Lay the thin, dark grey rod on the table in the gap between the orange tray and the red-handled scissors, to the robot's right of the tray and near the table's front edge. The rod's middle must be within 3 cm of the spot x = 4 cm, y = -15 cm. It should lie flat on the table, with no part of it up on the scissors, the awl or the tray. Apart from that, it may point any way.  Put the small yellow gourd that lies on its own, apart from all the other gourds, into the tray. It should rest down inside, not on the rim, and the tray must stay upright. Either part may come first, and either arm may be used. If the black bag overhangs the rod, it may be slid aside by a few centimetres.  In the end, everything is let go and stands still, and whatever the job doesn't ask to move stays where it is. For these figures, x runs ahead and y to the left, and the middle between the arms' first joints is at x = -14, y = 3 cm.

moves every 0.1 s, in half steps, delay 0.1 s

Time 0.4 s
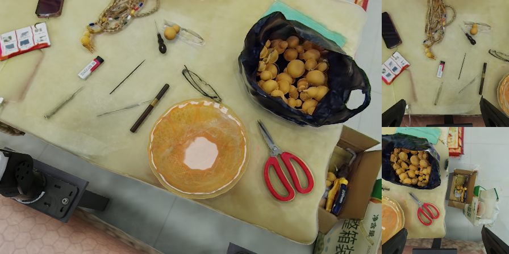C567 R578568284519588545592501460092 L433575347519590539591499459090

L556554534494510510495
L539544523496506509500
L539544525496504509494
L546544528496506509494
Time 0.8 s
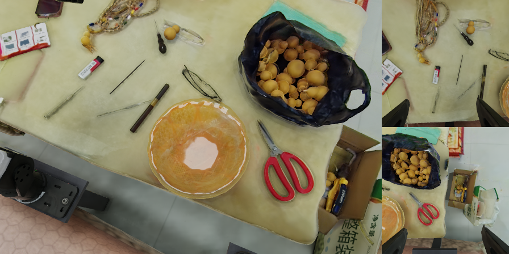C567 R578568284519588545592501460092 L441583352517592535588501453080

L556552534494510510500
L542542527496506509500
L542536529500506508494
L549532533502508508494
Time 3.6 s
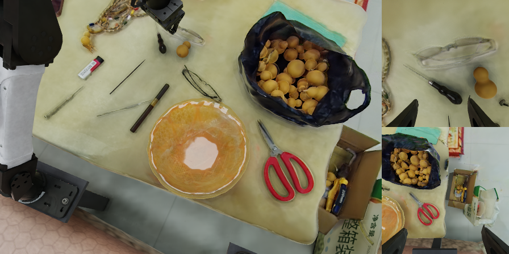C567 R578568284519588545592501460092 L482629377506598517570508429060

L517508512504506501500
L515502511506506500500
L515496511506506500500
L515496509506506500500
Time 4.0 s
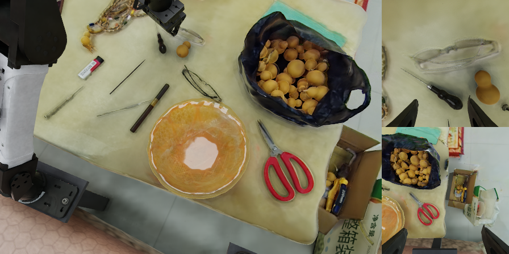C567 R578568284519588545592501460092 L482630378506598517570508429060

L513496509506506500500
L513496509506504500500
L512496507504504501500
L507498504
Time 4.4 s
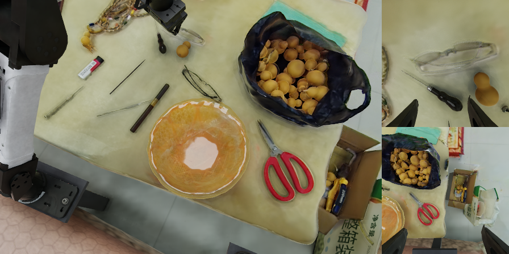C567 R578568284519588545592501460092 L484630378506598519569509428060

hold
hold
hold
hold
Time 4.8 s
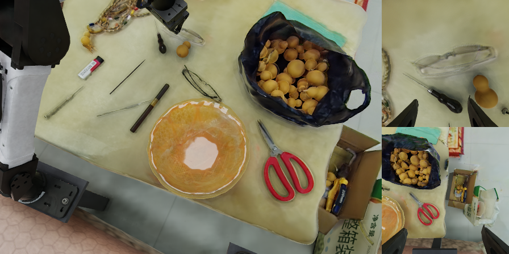C567 R578568284519588545592501460092 L484630379506598520568510428060

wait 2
L508502482497488497500
L516504465494476493500
L525508444492462492500
L530508431491452488500
L529496433492448485500
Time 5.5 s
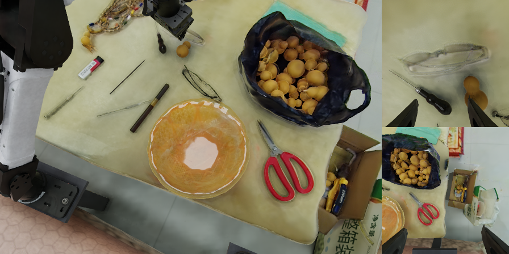C567 R578568284519588545592501460092 L487633374505598517574508434060

L524484440496448484500
L517496451495458487500
L512502464495468489500
L501512477496478493500
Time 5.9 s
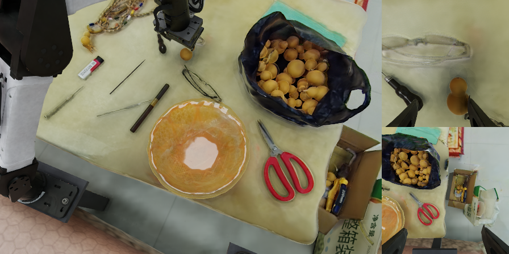C567 R578568284519588545592501460092 L493635366506598517586504449060

L494518485497486495500
L494522491497490497500
L497524495499494496500
L497526495498494499500
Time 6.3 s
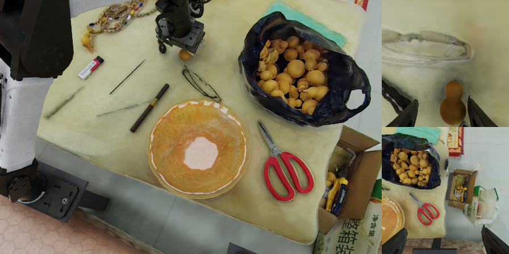C567 R578568284519588545592501460092 L494638366507598517589502454060

L492532492494494501500
L492526492494494501500
L492524492494496501500
L492518492496496499495
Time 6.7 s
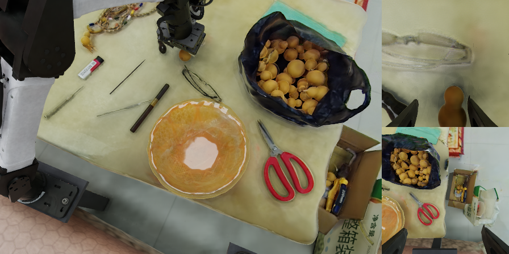C567 R578568284519588545592501460092 L494640366507598518589502454060

L492514492496496499495
L491514490496496499490
L489514488494496501490
L492510492496496499490
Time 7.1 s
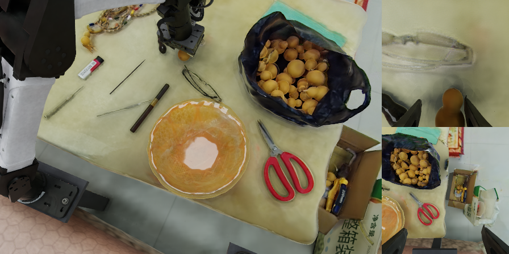C567 R578568284519588545592501460092 L494642365506598517589502454047

L497502497498496499490
L498500499500496498490
L496500499500498500490
L494500500500498500490
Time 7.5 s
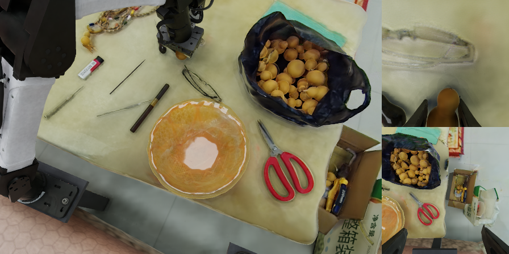C567 R578568284519588545592501460092 L494642365507598516590501456035

L495500497500500500490
L497500497500500502495
L497500497499500502495
L495480495499500502495
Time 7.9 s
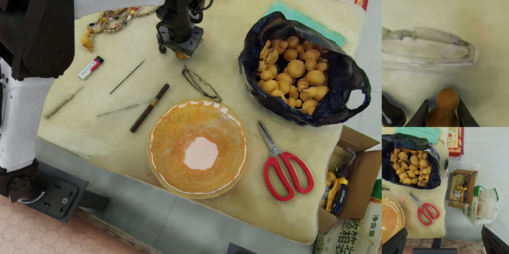C567 R578568284519588545592501460092 L494642365508598517590500456033

L494462493500500500505
L496436493
L501412498
L510374506508500492500
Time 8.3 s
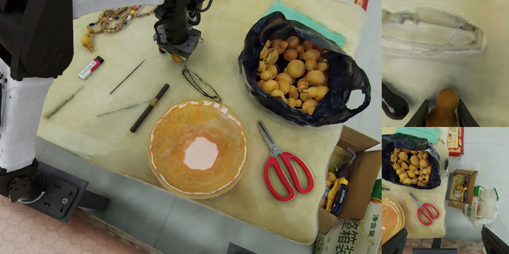C567 R578568284519588545592501460092 L489641360501600510590503456034

L521338517515500486500
L530358528520500483500
L529394526520500481500
L521436517514502488500
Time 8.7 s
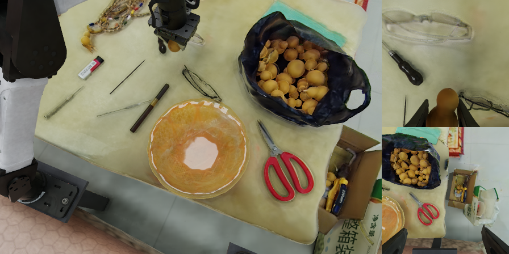C567 R578568284519588545592501460092 L490627361504599512590502457034

L516456513510502491500
L518458514510502491500
L518458514510502491500
L516462513510502491500
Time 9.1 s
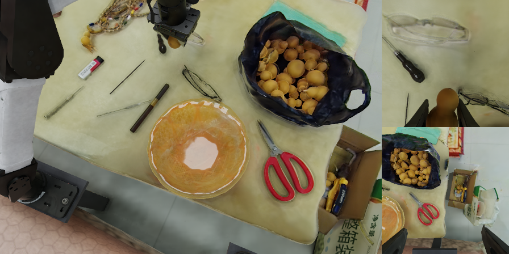C567 R578568284519588545592501460092 L491625361504599513590502457034

L510474506507502494500
L505480503
L505486503
L504490501
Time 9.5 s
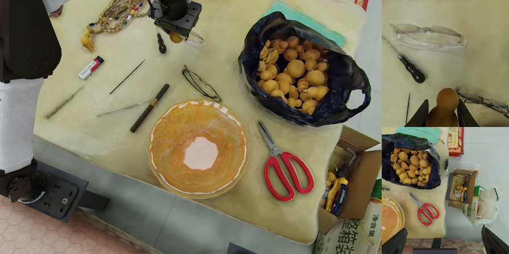C567 R578568284519588545592501460092 L492622362506599515590501457034

L504494501
L504498501
hold
hold
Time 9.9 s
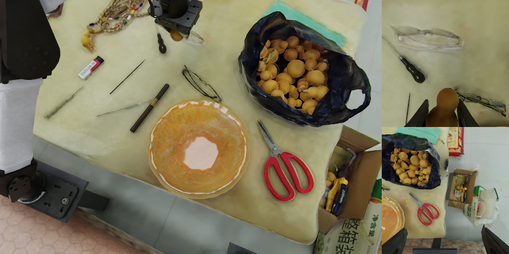C567 R578568284519588545592501460092 L492621363507598516590501456034

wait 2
L501502471
L504502443499502502500
L503502413497502505500
L501506405495502505500
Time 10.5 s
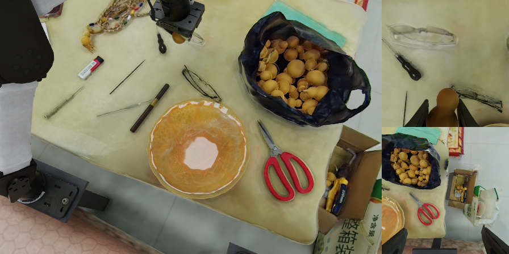C567 R578568284519588545592501460092 L495619356509598517588500453034

L495514404495498505500
L488520437493494506500
L488520437494494508500
L489522431494494508500
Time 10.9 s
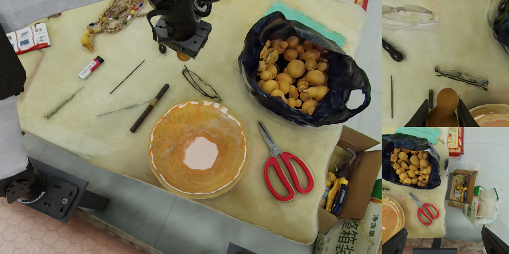C567 R578568284519588545592501460092 L496618344510598517587500451034

L490520412494496508500
L492516428495496505500
L491516430497494505500
L488518427498492507500
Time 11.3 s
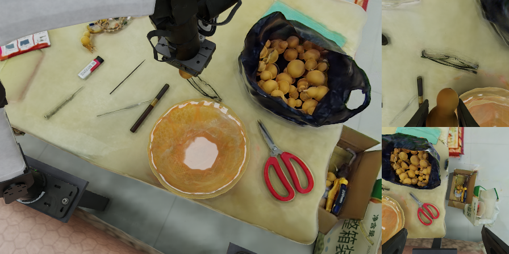C567 R578568284519588545592501460092 L498617332510598516586499448034

L487522413496494509500
L487520431496494507500
L486520434496492507500
L486520429496492507500
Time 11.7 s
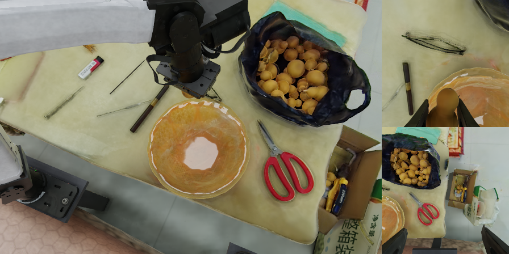C567 R578568284519588545592501460092 L499617320510598515585500447034

L489522414496494509500
L487522433496494509500
L483534438496492509500
L480548435497492511500
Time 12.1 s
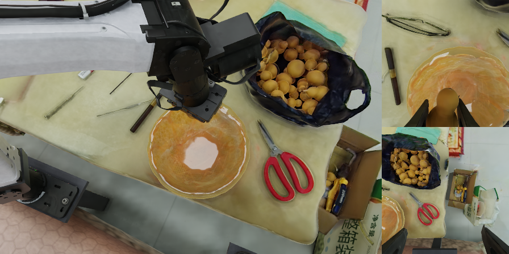C567 R578568284519588545592501460092 L501617308511598515584499445034

L483556424497494511500
L482546445498494509500
L479562466498492509500
L478580477500492508500
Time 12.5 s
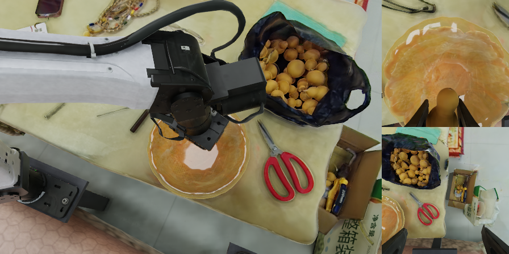C567 R578568284519588545592501460092 L503622297511598513583498444034

L474582480499494513500
L469586483498496515500
L472592495499494515500
L468592498498494517500
